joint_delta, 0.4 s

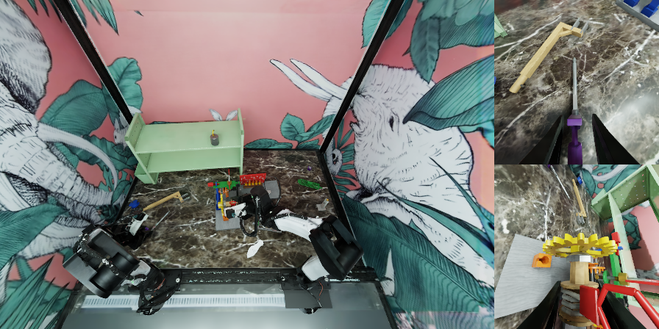R joints 38 87 40 15 -21 -66, 287 -3 119, 41 76 -50, 71 8 70, 48. L joints 57 76 31 -45 42 89, 190 390 45, 57 -35 -74, -51 -86 1, 38. Camera -106 -46 891, 63 -2 -77, -1 -100 2

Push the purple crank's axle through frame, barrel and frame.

R500500500500500500457 L500501501508500488499
